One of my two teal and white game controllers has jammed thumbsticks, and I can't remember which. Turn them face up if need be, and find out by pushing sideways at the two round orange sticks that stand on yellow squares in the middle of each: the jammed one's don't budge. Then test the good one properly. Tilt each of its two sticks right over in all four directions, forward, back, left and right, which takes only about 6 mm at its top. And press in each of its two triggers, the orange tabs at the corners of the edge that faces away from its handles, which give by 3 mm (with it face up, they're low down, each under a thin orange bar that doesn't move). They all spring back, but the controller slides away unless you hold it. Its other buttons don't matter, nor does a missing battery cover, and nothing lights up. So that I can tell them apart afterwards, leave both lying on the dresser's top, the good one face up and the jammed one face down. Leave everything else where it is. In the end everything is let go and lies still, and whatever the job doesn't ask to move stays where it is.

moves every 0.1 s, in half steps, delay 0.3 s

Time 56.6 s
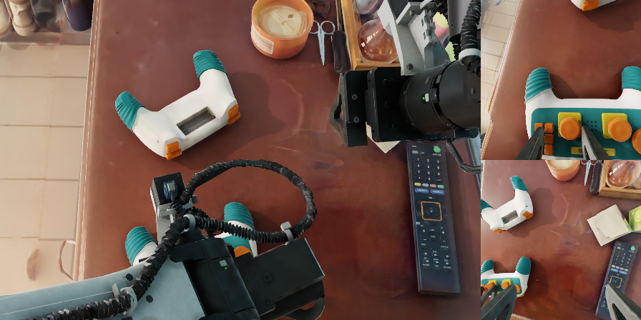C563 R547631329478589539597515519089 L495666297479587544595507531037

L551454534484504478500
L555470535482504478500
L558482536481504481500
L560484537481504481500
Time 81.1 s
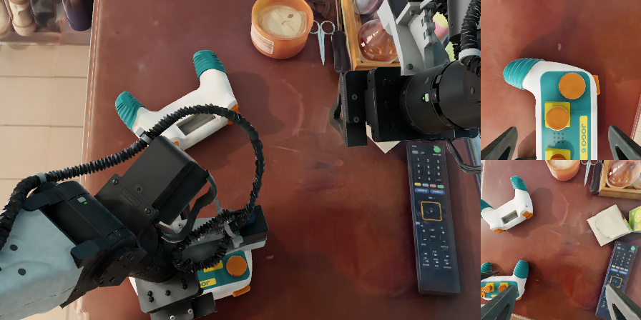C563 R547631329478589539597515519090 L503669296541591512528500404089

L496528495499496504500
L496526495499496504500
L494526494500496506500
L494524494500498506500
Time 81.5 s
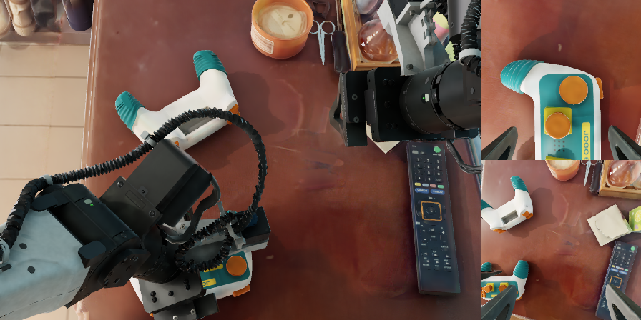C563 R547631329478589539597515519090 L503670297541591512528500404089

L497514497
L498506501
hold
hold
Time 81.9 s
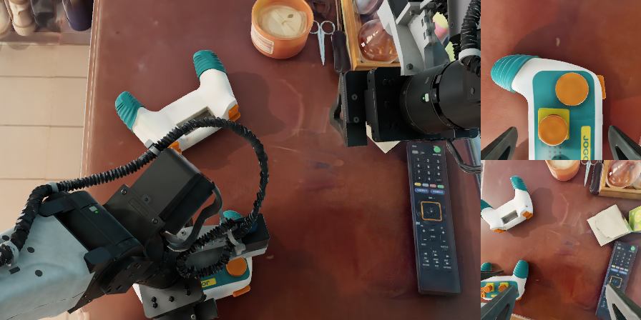C563 R547631329478589539597515519090 L503673296538592512529501404089

hold
hold
L499500498498500501460
L499500498498500501460
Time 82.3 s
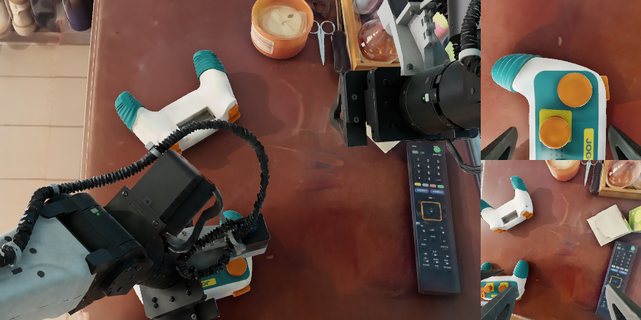C563 R547631329478589539597515519090 L503673296538592513529501404089

L499500498498500501477
L499500498498500501486
L499500498498500501486
L499500498498500501486
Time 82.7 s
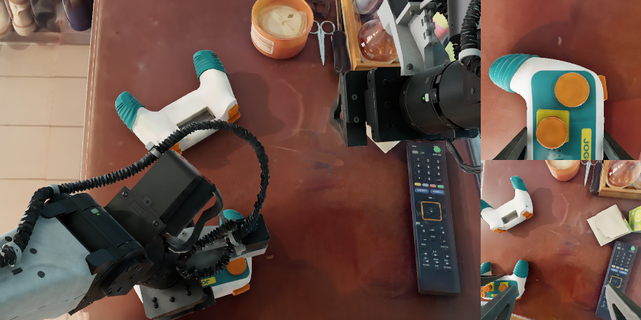C563 R547631329478589539597515519090 L503673296538592513529501404063

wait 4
R497504499508496504500 L501470504491492499490
R493506498513490508500 L503440510482486497490
R493506498513490508500 L506438511484486497490
R487498500520486510500 L512432517479480492490
R485494507527484512500 L509434516472476490490
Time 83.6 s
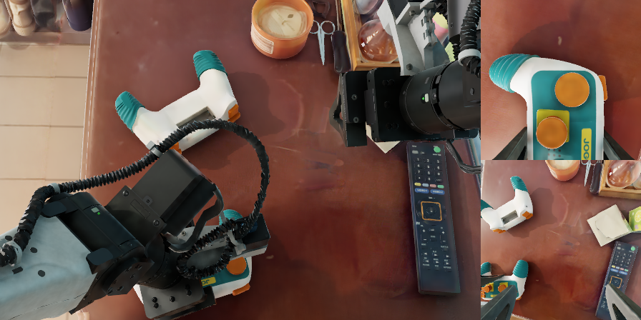C563 R546633328477589540597516520090 L502670296536593510532498405063

R482498504530480515500 L511440520465468488490
R481496506533478517500 L514446523462464487490
R480492509535478516500 L514456518458464486490
R478490511537478515500 L516460516456462487490
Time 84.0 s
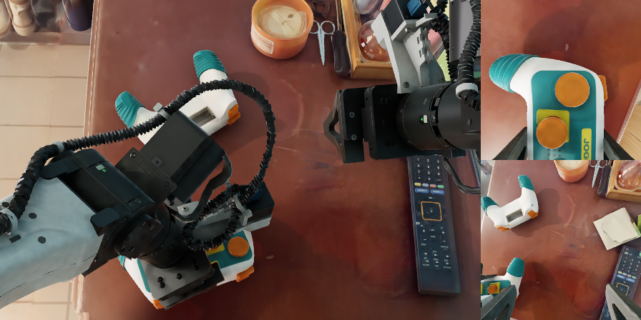C563 R545635327471585544595518526090 L503663299535593504542488410063

R478488509537476515500 L516458516455462485490
R478488511538476515500 L518456517457462484490
R478488509538476515500 L518454517457462484490
R478488509539476517500 L518456515455460485490
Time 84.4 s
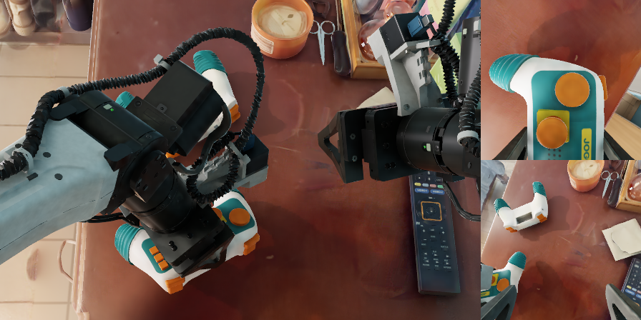C563 R543636326462577551591521536090 L505660304537593494558471424063

R478484509539476517500 L518454515455460483490
R478484509539474517500 L516454516455460483490
R477482507538474515500 L516452516453460484490
R477482506540474514500 L518452515453460484490
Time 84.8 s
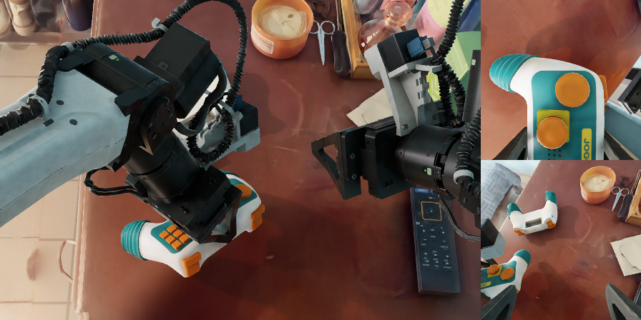C563 R541639326452567557586522546090 L506657308542589484570457443063

R476482504540474514500 L519450515453460484490
R478482503541474516500 L517450513453458484490
R478480503541474516500 L517448513450458483490
R479480500543474516500 L516448516450458483490
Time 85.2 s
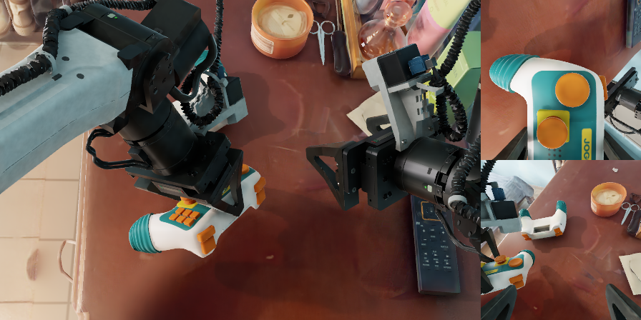C563 R539640326441555560579521558090 L508654313549583475578445471063

R477478501542474514500 L518448515450458483490
R479480499542474514500 L518448515450458483490
R479480500540474514500 L518446515450458483490
R480486498538476515500 L518444517450458483490
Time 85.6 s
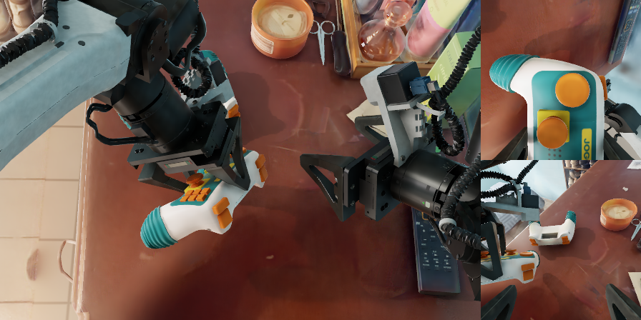C563 R537641326433543561573519566090 L509651316556577471580440496063

R482488497538476515500 L517444520450458483490
R482486495538476515500 L517444520450458481490
R484484495538476515500 L517444520450456481490
R483482493538476515500 L516442522448456481490
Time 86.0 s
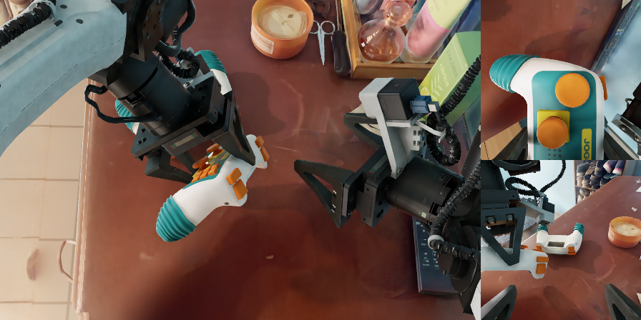C563 R534642326425530559565513575090 L511648320564570468577440523063

R485480492538476515500 L517440526450456481490
R484480490538476515500 L518440530451456480490
R489476491533482510500 L518442530451456480490
R492472490527488506500 L519442534453456479490
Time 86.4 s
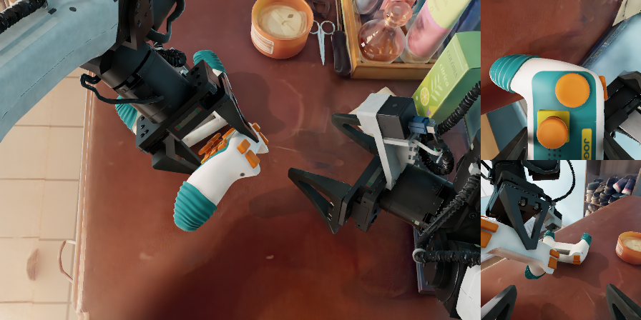C563 R532644326418517555557508582090 L512645323572561468568446550063

R496468489522492503500 L516448529468468479490
R498480488511494503500 L513450527470470478490
R498492488 L512450523472472480490
R499500490 L510452524472472480490
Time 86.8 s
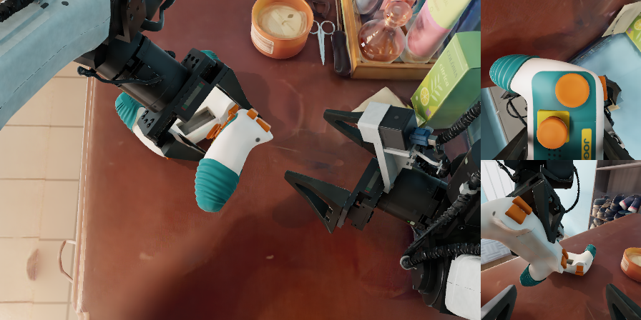C563 R531642326415507552552499586090 L514642326579554471555459573063

R499502492 L507454515479480482490
R501502496 L507450515483480480490
L505446515482480478490
L505444515481478479490
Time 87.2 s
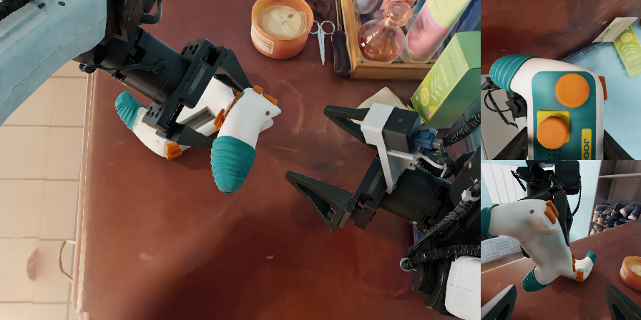C563 R531641325414505550550498587090 L515641329583550475545468584063

L503436516484480478490
L503434510493486479490
L501432504501492479490
L500434500506496479490
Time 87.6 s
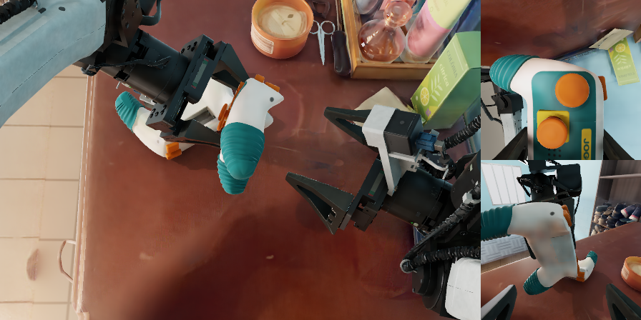C563 R531640325413505550550498587090 L516642331585547478536479591063

L499438498506498479490
L499440496506500479490
L499442496506500479490
L499446496507500483490
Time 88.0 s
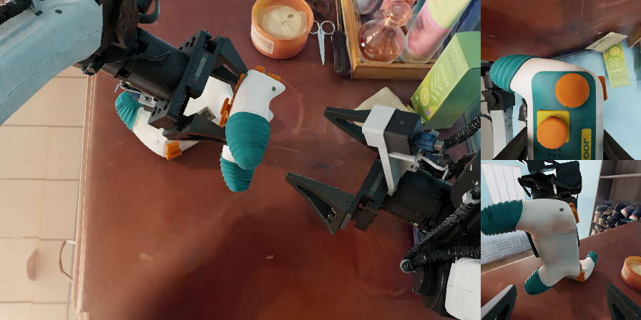C563 R531641325413505550550498587090 L516641332586546479532482593063

L501460497506500485490
L503480497501502491490
hold
L500506500
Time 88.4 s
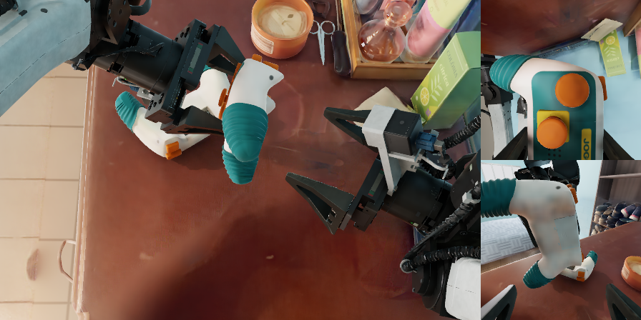C563 R531641325413505550550498587090 L516634332589541482530476592063

L501510502
L499510503
L499510503
L499510503
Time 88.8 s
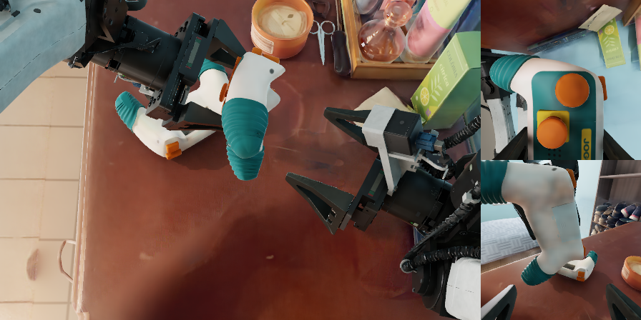C563 R531641325413505550550498587090 L516632331590539481530476592063

L501510502
L501508502
L501508504
L501508504
L501506502
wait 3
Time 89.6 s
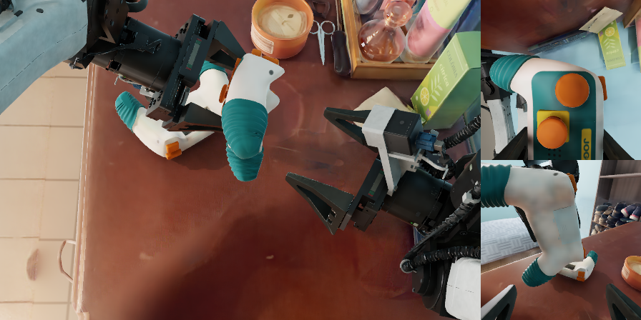C563 R531641325413505550550499587090 L516634332590539481530476592063

hold
R476498516
R457498531502500499500
R455494536
R461482542510504499500
R469468546514506498500
